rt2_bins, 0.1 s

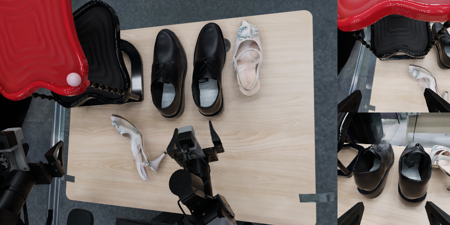R 327 5 112, 89 23 -39, 22 -97 -7, 91. L 272 329 309, 70 17 -69, 7 -98 -16, 92. Camera 300 -199 867, 9 34 -94, 3 -94 -34

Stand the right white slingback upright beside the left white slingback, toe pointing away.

0 126 139 127 126 136 140 24 128 128 128 128 128 128 0
